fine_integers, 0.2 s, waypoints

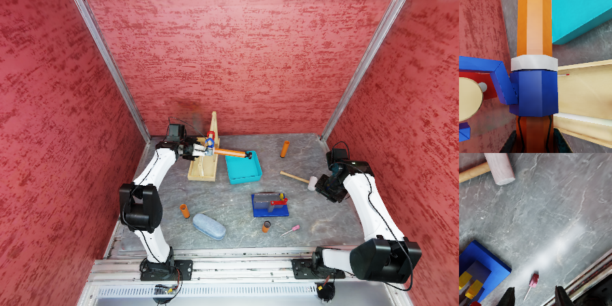R 237 -344 184, 14 -11 -98, -70 -72 -2, 35. L 485 192 198, 57 -44 -69, -71 15 -69, 28. Camera -116 51 888, 64 0 -77, -1 -100 0
23740,-34434,18351,28558,-11586,2656,3460,48463,19183,19804,-15635,21955,-11055,2778

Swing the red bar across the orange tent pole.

23751,-34445,18331,28564,-11565,2633,3373,46151,19378,20659,-15568,21966,-11097,0
